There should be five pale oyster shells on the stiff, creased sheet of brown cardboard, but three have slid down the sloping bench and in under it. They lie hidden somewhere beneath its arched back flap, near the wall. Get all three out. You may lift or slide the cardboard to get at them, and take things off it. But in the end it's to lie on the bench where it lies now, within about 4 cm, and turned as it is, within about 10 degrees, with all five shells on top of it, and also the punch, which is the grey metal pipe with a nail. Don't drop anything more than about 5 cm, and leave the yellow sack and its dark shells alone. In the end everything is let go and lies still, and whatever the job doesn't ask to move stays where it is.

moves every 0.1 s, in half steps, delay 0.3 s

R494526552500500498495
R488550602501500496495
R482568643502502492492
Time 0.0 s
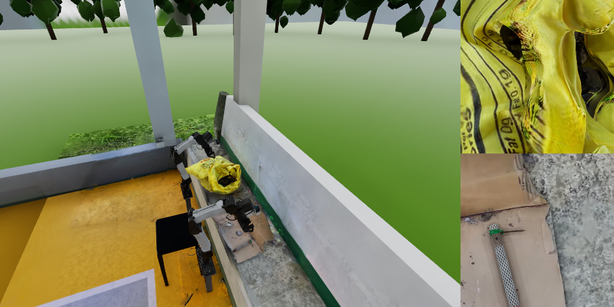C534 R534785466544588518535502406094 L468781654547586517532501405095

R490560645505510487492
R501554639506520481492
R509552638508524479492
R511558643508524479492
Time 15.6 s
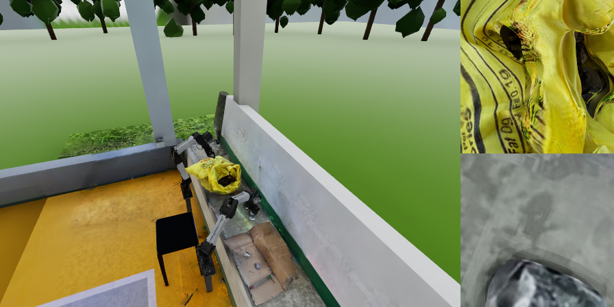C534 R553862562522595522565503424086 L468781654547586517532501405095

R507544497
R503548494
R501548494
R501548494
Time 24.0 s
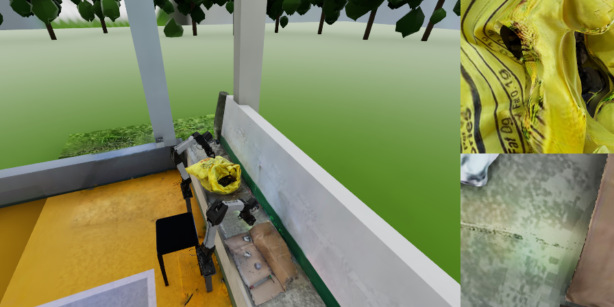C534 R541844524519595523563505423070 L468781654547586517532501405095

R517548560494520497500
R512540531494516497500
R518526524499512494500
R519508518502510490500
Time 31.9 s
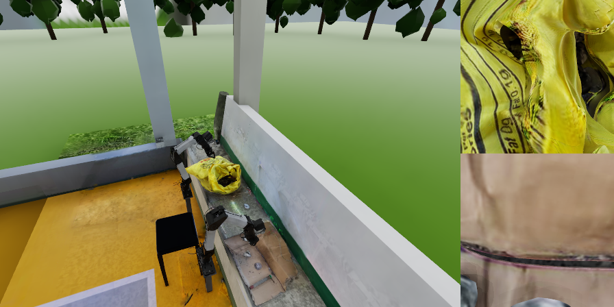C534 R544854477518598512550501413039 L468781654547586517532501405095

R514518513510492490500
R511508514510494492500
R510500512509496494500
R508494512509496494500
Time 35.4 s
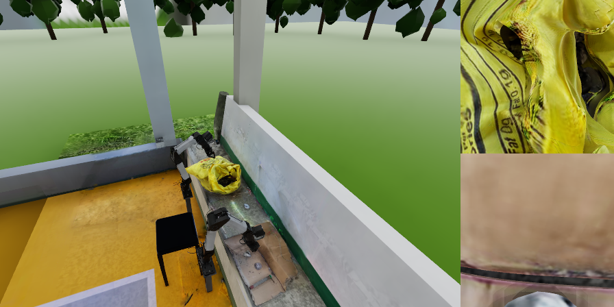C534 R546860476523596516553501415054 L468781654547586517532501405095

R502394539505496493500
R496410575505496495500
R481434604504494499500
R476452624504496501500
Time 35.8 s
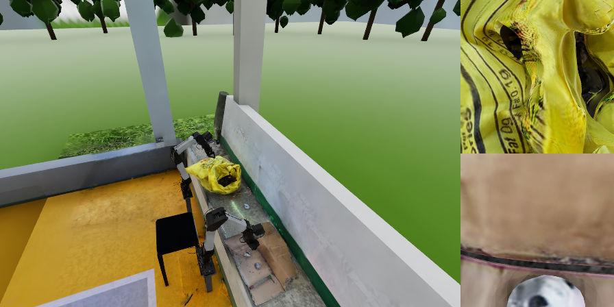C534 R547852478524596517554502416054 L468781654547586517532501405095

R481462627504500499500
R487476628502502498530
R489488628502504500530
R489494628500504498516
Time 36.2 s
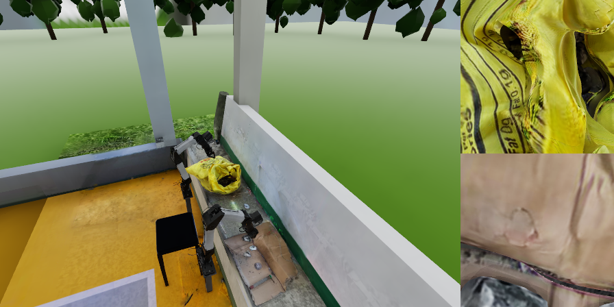C534 R544843498523595522561504421054 L468781654547586517532501405095

R491492629503504496500
R493492629503504494500
R494492631503504494500
R494492631503504494500
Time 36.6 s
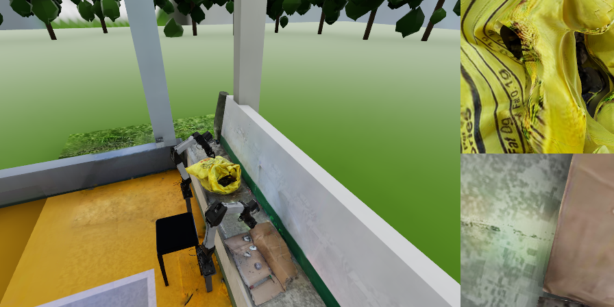C534 R540844520522595524564505423083 L468781654547586517532501405095

R493494631503502494500
R491496629503502494500
R489498628501502496500
R489512620501500496500
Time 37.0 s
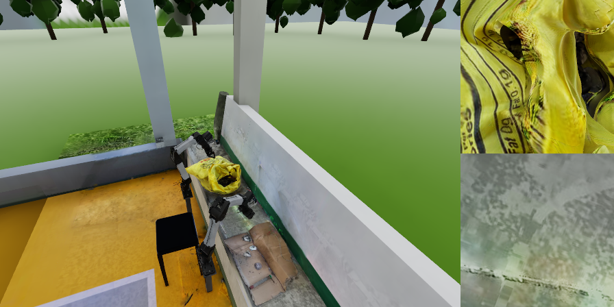C534 R538845543523594527566505425083 L468781654547586517532501405095

R488526612501500496500
R489542587
R494550572499500496500
R497540546
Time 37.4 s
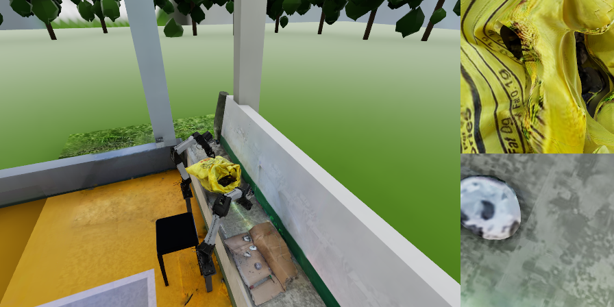C534 R536848565523593530569506428083 L468781654547586517532501405095

R502526529
R506508522503504494500
R510498520505504493500
R510492520505502493500
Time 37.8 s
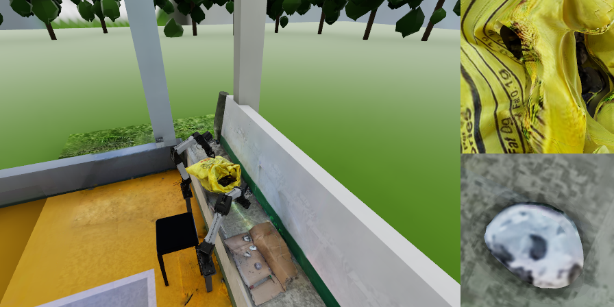C534 R534858572521594527570505428083 L468781654547586517532501405095

R509492518505502493500
R507492516504502493500
R507492516504502493500
R506492513503502494500
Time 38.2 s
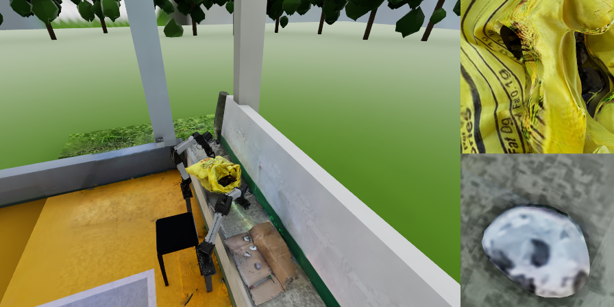C534 R535859573522594528569505428083 L468781654547586517532501405095

R506492513503502494500
R506492513503502494500
R504492513503502494500
R504492513503502494500
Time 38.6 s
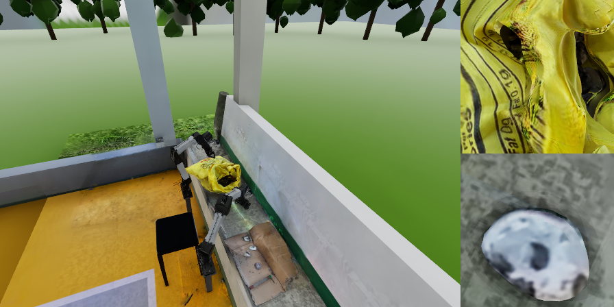C534 R535859573522593528569505428083 L468781654547586517532501405095

R504492513503502494500
R504492513503502494500
R504492513503502494500
R504492513
R504494511
R505496507
R504498503
hold
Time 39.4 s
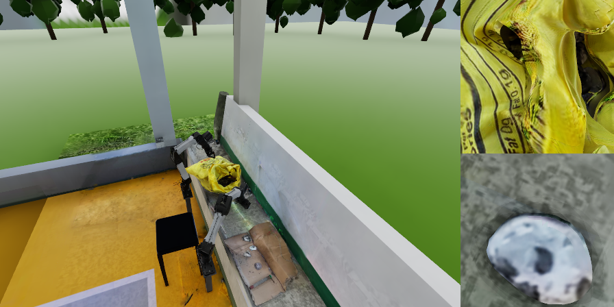C534 R535858574524593529569505428083 L468781654547586517532501405095

hold
hold
hold
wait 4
R514512511
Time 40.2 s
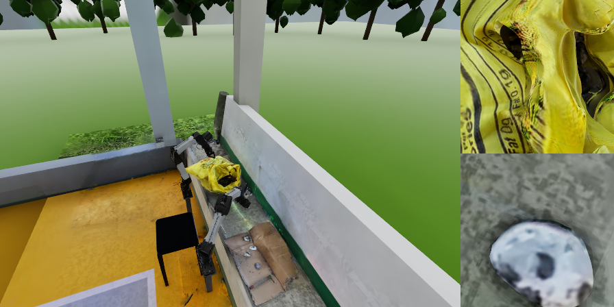C534 R535858575525592529569504427083 L468781654547586517532501405095

R528524524
R534536525
R528544512
R515544495493498505500
R511538488493498505500
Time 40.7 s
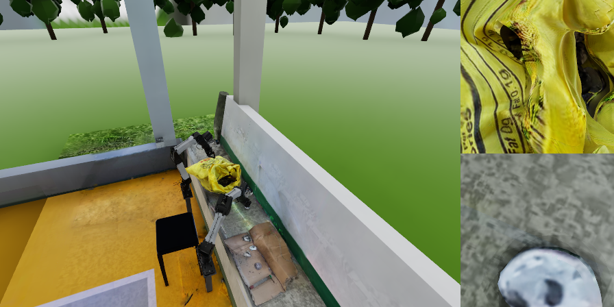C534 R539860581527591532569506427083 L468781654547586517532501405095

R507530485
R504526489
R504524491
R504522491
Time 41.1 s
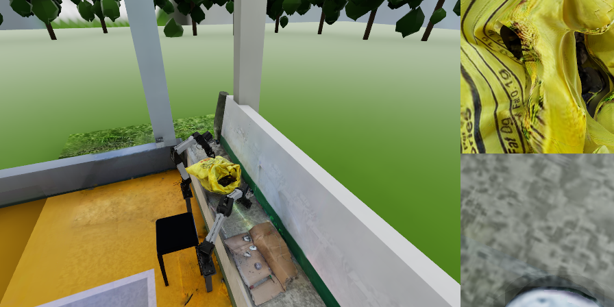C534 R540866581525592530568505427083 L468781654547586517532501405095

R502528488
R499534485
R499530484497498504495
R499526484497498504495
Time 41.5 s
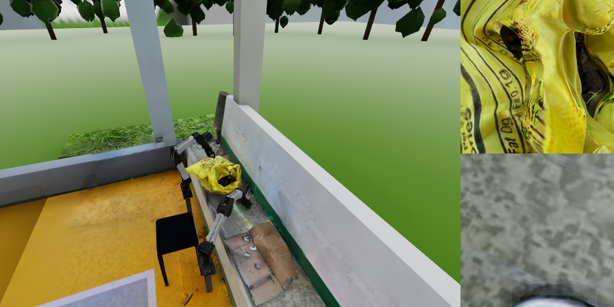C534 R540867582526592531568505427083 L468781654547586517532501405095

R498524481495498503492
R494524476491498504492
R495524473491498506492
R494524470489498506492
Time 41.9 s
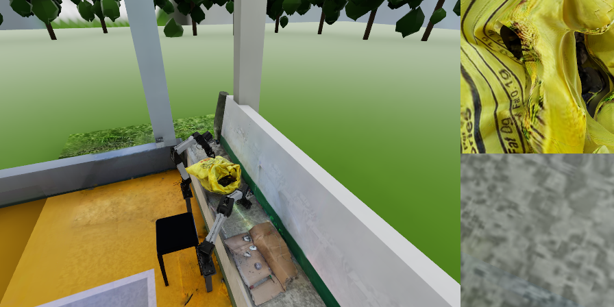C534 R541868583527590533569506427077 L468781654547586517532501405095

R494524470489498506492
R493524472489498506492
R494524470489498506492
R496524471489498506492
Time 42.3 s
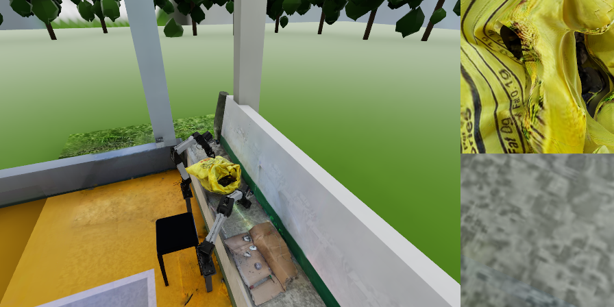C534 R541868583527590534569507428064 L468781654547586517532501405095

R496524471489498506492
R496524471489498506492
R494524470489498506495
R496524471489498506506
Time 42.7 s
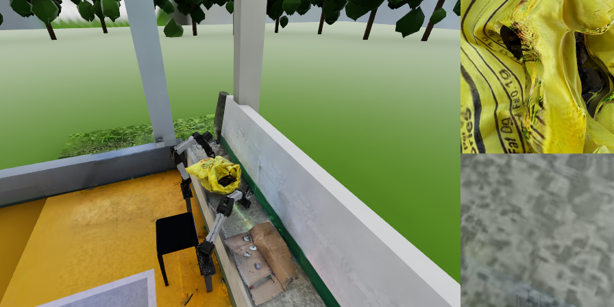C534 R540868583527590534569507428058 L468781654547586517532501405095

R496490471489498506500
R496456471489498506500
R494418458489498504500
R493386452493498503500
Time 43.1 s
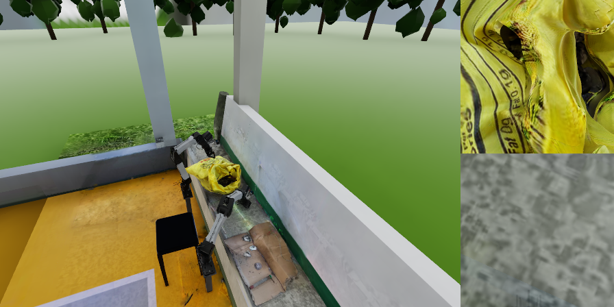C534 R540868583527590534569507428058 L468781654547586517532501405095

R491360433
R490336418
R486356395507500497500
R482390382509500498500
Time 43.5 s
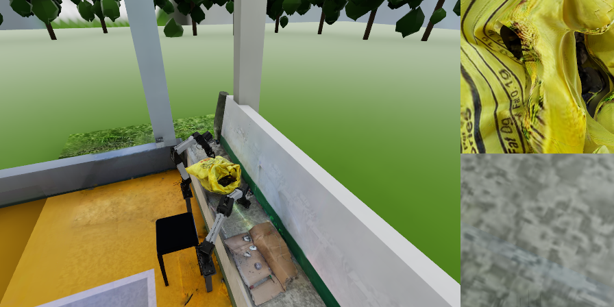C534 R538862577523594527569503428058 L468781654547586517532501405095

R477436369507498497500
R475460369509496498500
R476466373511496496500
R479460380515494495500
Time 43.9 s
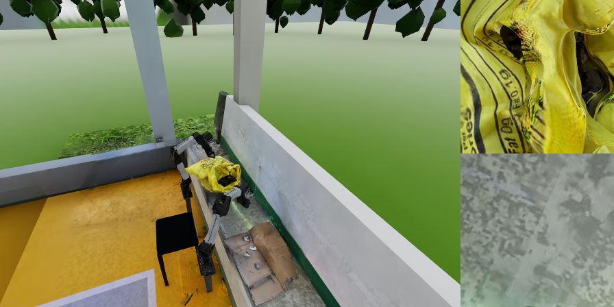C534 R535846556524594524567502426058 L468781654547586517532501405095

R480456382518494493500
R478458382518494491500
R475466379514494493500
R473472378513492494500
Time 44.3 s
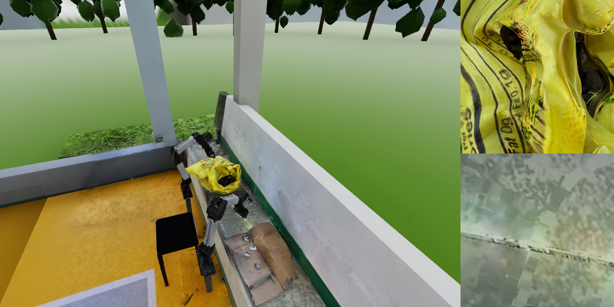C534 R529846532523595523567502425058 L468781654547586517532501405095

R471478378511492494500
R469482376511490496500
R467498388509490496500
R467516400507488497500
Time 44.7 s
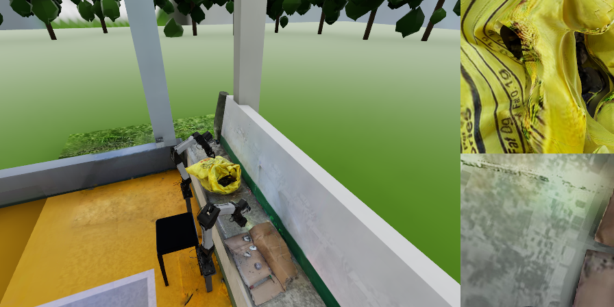C534 R526843509525594525565503424058 L468781654547586517532501405095

R466540424506486501500
R472554444506486499500
R483546470509486498500
R492534488509488494500
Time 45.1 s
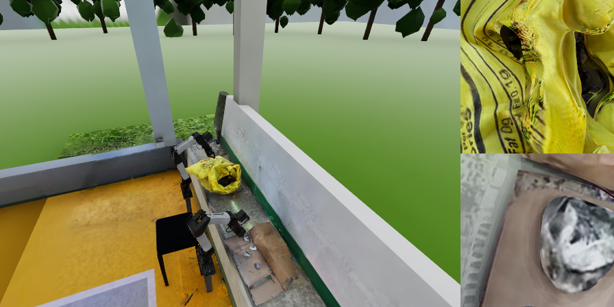C534 R521846490525594525564503424058 L468781654547586517532501405095

R503518507512490490500
R506514511512492490500
R502508511511494494500
R502504511509496496500
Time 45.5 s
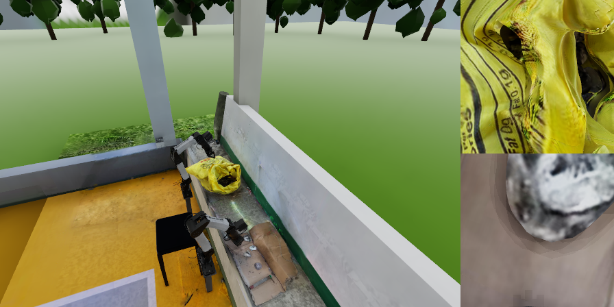C534 R519854484523594525567504426058 L468781654547586517532501405095

R498498508509496498500
R496500507508496500500
R493500507506496499500
R493500507506496499500
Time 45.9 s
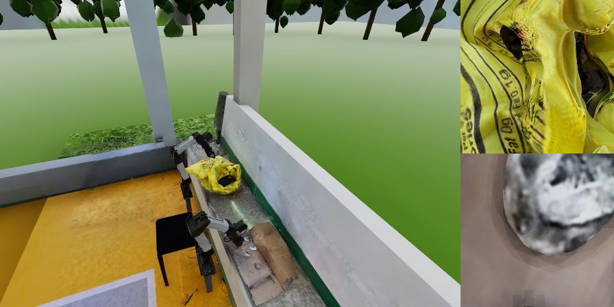C534 R520856484525593527567503426058 L468781654547586517532501405095

R493500505506496499500
R493500505506496499500
R491500504506496501500
R491500504506496501500
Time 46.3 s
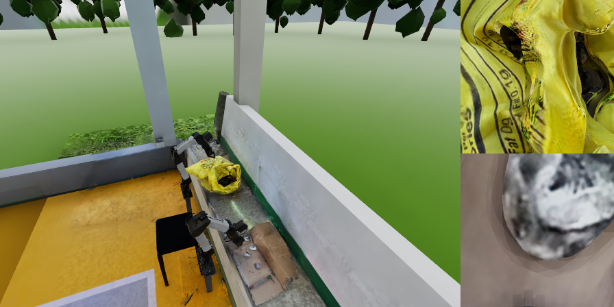C534 R520856485525593527568503426058 L468781654547586517532501405095

R491500504506496501500
R491500504506496501500
R491500504506498501500
R491500504506498501500
R493500505506498501500
R493498505
R493498503
R495498503
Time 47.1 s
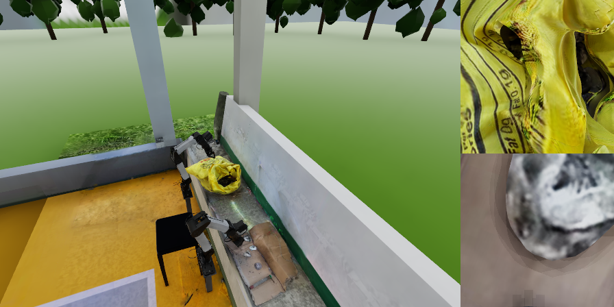C534 R520856485525593528568504427058 L468781654547586517532501405095

R495498503
R495498503
R495498503
R495498503
R496498501
R498496502
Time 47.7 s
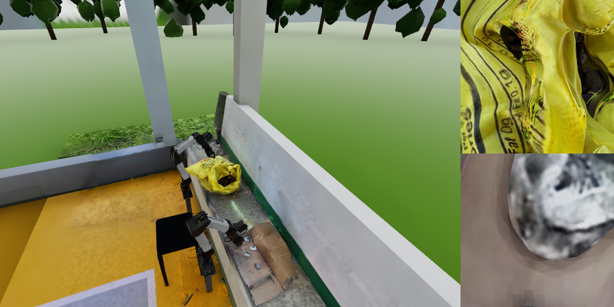C534 R520856485524593528568504427058 L468781654547586517532501405095

R500496502
R502494502
R502496502
R502496502501500496516
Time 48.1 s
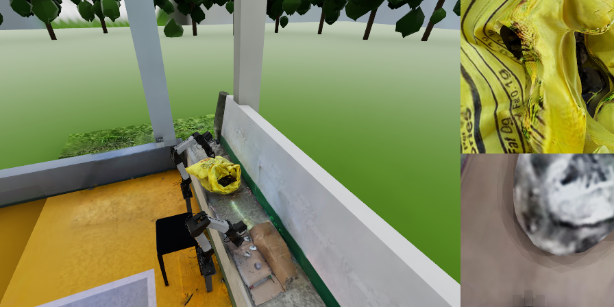C534 R519856485523593529568506427058 L468781654547586517532501405095

R502496502501500496516
R502496502501500496510
R502494500
R502494500
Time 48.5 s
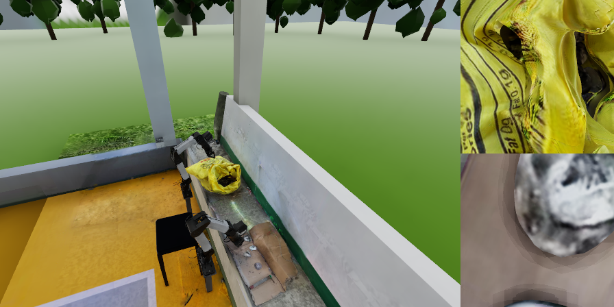C534 R519856485524593529568506427073 L468781654547586517532501405095

R502496500
R500464498
R500434498
R513414484
